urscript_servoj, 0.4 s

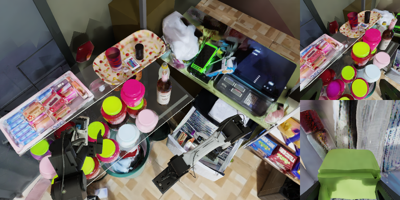R joints -99 151 53 16 -4 -112, -40 -502 -147, 4 -15 -99, 23 -96 16, 77. L joints -23 65 80 -46 18 18, 284 16 452, 63 -59 -49, -72 -68 -11, 92. Camera -69 16 1231, 35 -29 -89, -64 -77 0
servoj([-1.7340, 2.6276, 0.9327, 0.2733, -0.0655, -1.9622]) # right
rq_move(41) # right
servoj([-0.3989, 1.1303, 1.3917, -0.8049, 0.3093, 0.3115]) # left
rq_move(1) # left

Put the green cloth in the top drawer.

servoj([-1.7335, 2.6917, 0.9711, 0.2979, -0.0653, -1.9588]) # right
rq_move(0) # right
rq_move(0) # left
